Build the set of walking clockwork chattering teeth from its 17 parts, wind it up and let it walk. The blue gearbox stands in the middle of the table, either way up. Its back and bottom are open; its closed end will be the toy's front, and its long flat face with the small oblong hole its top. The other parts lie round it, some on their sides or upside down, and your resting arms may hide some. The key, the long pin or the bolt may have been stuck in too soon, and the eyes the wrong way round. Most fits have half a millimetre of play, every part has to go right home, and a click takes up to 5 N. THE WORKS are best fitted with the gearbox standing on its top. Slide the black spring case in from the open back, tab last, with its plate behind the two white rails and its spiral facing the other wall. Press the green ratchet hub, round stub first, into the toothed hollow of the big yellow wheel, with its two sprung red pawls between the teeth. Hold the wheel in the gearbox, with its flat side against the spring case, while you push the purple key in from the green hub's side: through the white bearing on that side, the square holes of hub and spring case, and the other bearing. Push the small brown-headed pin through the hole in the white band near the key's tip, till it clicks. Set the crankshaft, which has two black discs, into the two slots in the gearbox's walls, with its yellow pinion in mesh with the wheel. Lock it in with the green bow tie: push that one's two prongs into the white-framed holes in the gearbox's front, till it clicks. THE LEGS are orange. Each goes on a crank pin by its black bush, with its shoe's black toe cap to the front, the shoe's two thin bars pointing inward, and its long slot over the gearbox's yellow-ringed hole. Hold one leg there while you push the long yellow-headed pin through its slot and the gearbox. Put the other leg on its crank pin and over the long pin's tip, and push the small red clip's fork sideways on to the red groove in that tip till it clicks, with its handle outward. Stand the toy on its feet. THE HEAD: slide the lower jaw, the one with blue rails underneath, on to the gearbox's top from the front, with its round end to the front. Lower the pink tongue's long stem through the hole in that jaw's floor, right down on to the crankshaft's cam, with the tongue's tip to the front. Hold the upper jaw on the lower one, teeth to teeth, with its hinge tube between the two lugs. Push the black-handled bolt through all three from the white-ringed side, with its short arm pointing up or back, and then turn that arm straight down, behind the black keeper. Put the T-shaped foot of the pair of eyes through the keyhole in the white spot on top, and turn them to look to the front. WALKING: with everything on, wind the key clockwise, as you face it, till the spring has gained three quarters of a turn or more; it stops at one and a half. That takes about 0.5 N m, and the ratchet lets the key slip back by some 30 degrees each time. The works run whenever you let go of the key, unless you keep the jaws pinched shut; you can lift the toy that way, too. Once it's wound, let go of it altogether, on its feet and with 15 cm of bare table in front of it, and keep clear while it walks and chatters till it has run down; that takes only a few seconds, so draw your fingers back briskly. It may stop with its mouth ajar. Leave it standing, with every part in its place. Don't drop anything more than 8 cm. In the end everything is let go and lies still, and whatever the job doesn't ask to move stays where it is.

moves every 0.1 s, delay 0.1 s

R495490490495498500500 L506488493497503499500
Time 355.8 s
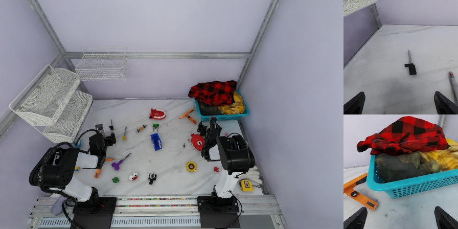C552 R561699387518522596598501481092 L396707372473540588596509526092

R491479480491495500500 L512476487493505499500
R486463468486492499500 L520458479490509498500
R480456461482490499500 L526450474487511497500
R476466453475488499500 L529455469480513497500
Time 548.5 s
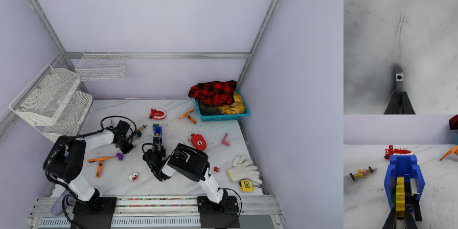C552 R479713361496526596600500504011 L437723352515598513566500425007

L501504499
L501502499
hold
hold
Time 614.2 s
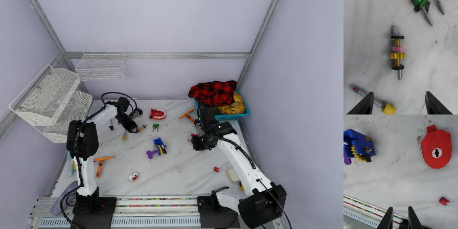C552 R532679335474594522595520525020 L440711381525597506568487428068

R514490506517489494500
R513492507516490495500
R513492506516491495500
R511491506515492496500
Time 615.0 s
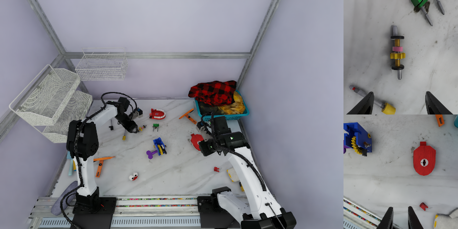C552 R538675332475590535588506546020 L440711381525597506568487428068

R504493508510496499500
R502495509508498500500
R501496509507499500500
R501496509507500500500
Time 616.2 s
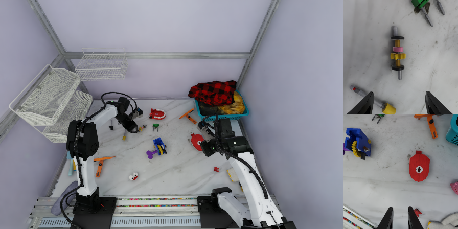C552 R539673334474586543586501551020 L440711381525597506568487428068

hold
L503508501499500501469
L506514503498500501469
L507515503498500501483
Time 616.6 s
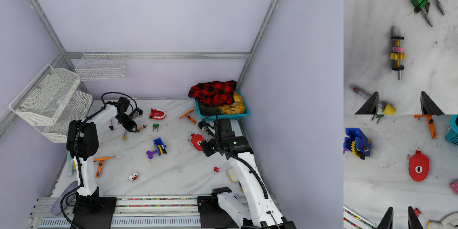C552 R540673334474586543586500551020 L440711381525597506567487427047

L505518503
L503515505
L502513505
L502514504
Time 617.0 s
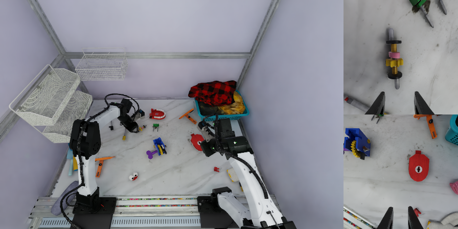C552 R540673334474586543586500551020 L442715382525597505567486427038

L502516502
L501517501
L501517500
L500515500
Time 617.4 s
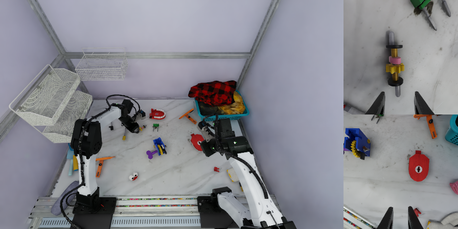C552 R540673334474586543586500551020 L443717382526597506567487427038

L500512501
L499509501
L499508501
L499507500
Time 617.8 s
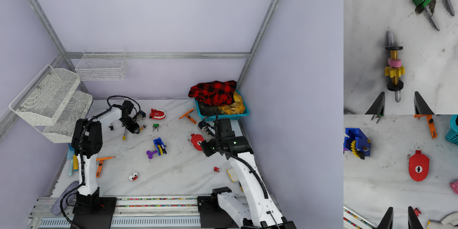C552 R540673334474587543586500551020 L444719383526596506567487427038

L499507500
L498506500
L498504500
hold
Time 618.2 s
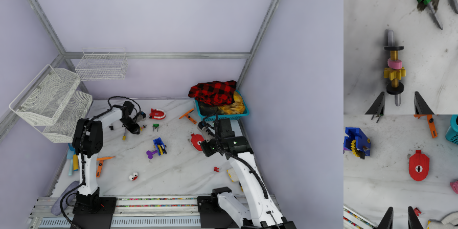C552 R540673334474587543586501551020 L444721382525597504567486427038

hold
L499499501500500500462
L500499500500500500462
L500499500500500500483
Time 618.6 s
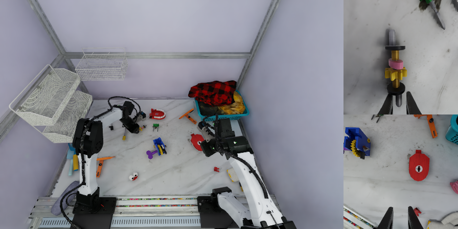C552 R540673334474587543586501551020 L443721382525597505568486428012

L500499500500500500494
L500499500500500500493
L500499500500500500493
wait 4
L500489500
L500479500
L504466496503501502493
L508456494507502504493
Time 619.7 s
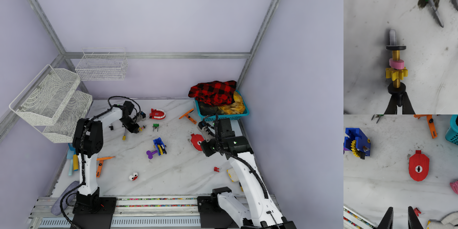C552 R540673334474587543586500551020 L443720382524597503568486428007

L515449485513504507493
L520441481519505509494
L521444477523505511494
L520451480525504512493
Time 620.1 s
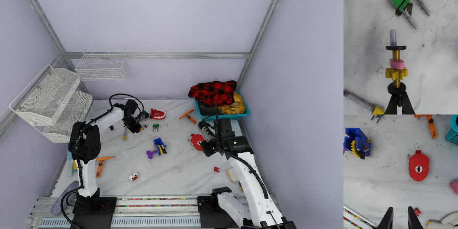C552 R540673334474587543586500551020 L449709376517598511564498423007

L518461483526503512494
L517466485526502512494
L517469487527502512494
L517469488528501512494
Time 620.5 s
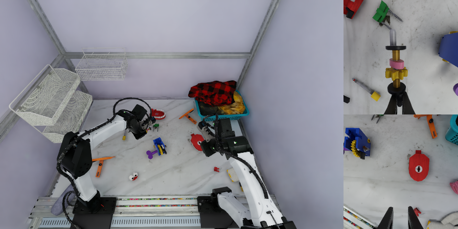C552 R540673334474587543586500551020 L457700365506596529555521419007

L517471489529501511494
L516473489530501511494
L516477490530501510494
L517478490530500510494
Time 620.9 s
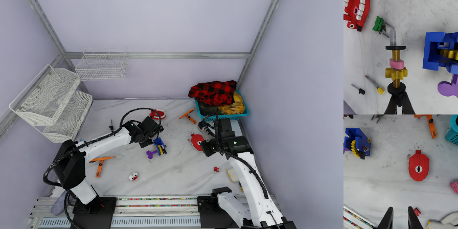C552 R540673334474587543586500551020 L464697357497588548542545421007

L517482491530500509494
L516484492530499508494
L508485498524498504494
L505489502521497502494
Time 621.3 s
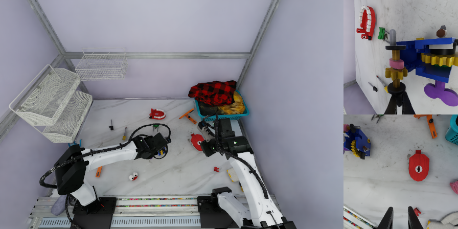C552 R540673334474587543586500551020 L471697349491574566529565430007

L504494504518496501494
L504499502517496502494
L505499502513497501494
L502501503510497500494
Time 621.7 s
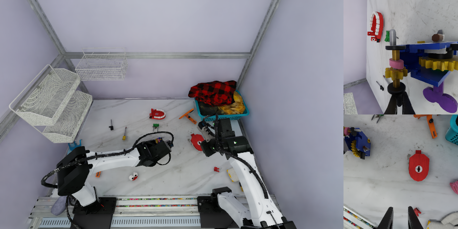C552 R540673334474587543586500551020 L473698348489565575526575439007

L499499506509496498494
L498501506508497498494
L499503505507497498494
L499504505506497499494
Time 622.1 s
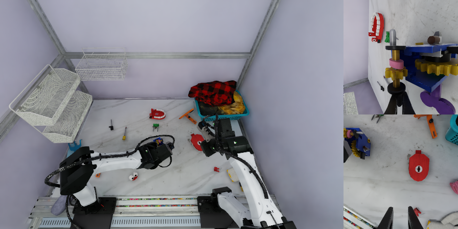C552 R540673334474587543586500551020 L474699348488562577526577442007

L499505504505498499494
L498505503504498500494
L498501502504498500494
L498498503504498500494
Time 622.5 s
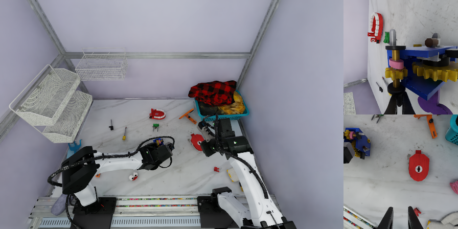C552 R540673334474587543586500551020 L474702348489562578526577443007

L498498502504498500494
L498498502504498500494
L498498502504498500494
L498498502504498499494
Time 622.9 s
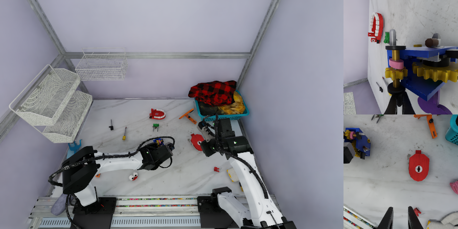C552 R540673334474587543586500551020 L474702348488561578526578443007

L498498502503499499494
L498497502
L499497501
L499497501
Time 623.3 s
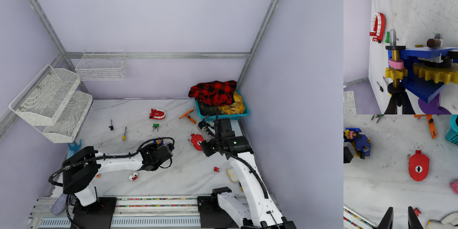C552 R540673334474587543586500551020 L474702348488559580527579445007

L499498501
L499498501
L499498500
hold
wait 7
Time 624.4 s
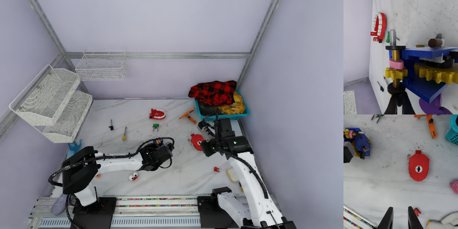C552 R540673334474587543586500551020 L474702348488559580528579446007

hold
hold
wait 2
L500499500499499500494
L499497501498498499494
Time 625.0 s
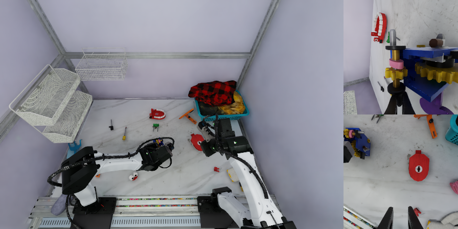C552 R540673334474587543586500551020 L474701348488559580528579446007

L499497501498498499494
L502496501498498498494
L503499502499498497494
L504502502499498497494
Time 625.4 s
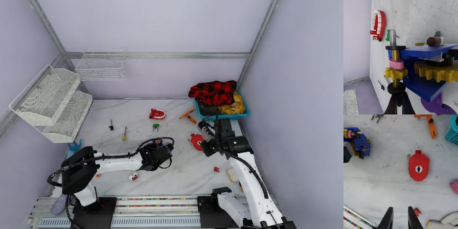C552 R540673334474587543586500551020 L473701348486559579526579445007

L505503502500499497494
L505506502499499497494
L504509502499499497494
L505510502499499497494
L504513502499499497494
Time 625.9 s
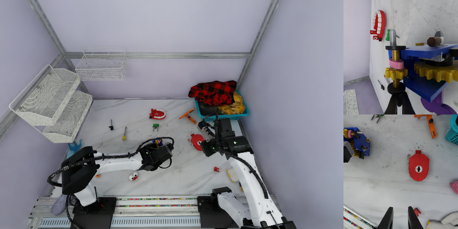C552 R540673334474587543586500551020 L473701348486559579527579445007

L503516502
L503517501
L502519501
L502521501
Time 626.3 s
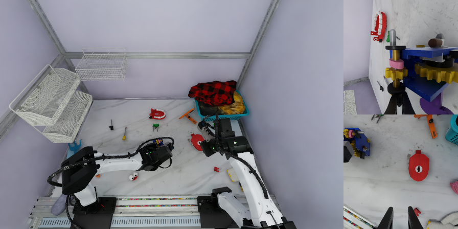C552 R540673334474587543586500551020 L473701348488559580528579446007

L501521501
L501519501
L501517501
L501516500
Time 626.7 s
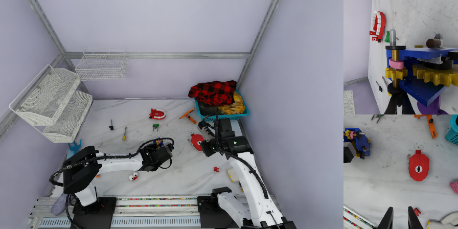C552 R540673334474587543586500551020 L473703348488559580529579446007

L501516500
L501513500
L502508499
L501503500
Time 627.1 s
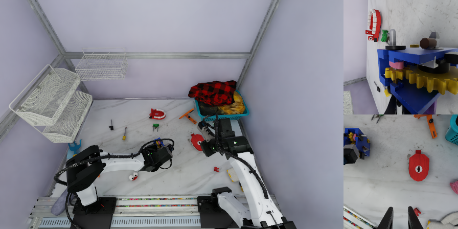C552 R540673334474587543586500551020 L473706349487560579528579445007

hold
hold
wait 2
L501501500500500500514
L501501500500500500512
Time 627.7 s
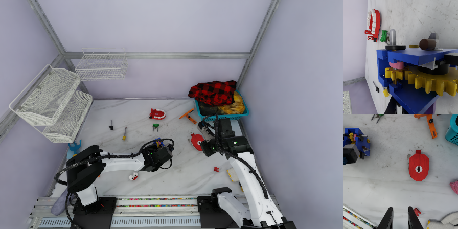C552 R540673334474587543586500551020 L474707349487560579529578445008

L501501500500500500510
hold
L500497500
L500498500
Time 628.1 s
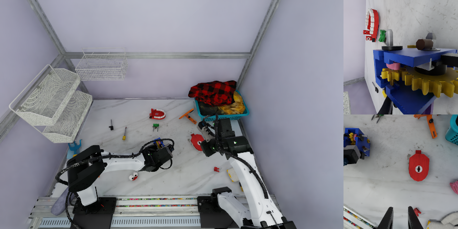C552 R540673334474587543586500551020 L474707348487561578529578444018

L500497500
L500497500
L500498500
L500498500
L500498500
L500498500
L500498501
L499498501
L500498501
L500498500
L500498500
L500498501
L499498501
L499498501
L500498500
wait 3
R494498513498503500540 L501493492
R488496526496506500540 L503487484
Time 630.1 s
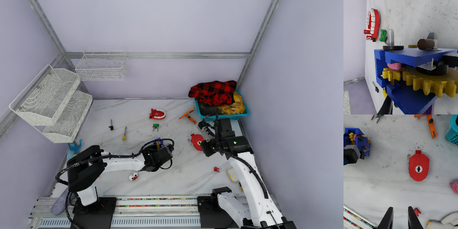C552 R540673334474587543586500550029 L473707349487560579529578445018

R482496537496509500526 L501483480
R479500541496511499506 L501478480499499497500
R481500539497513499500 L499478483499498497500
R480497539500513500500 L491480488497496494500
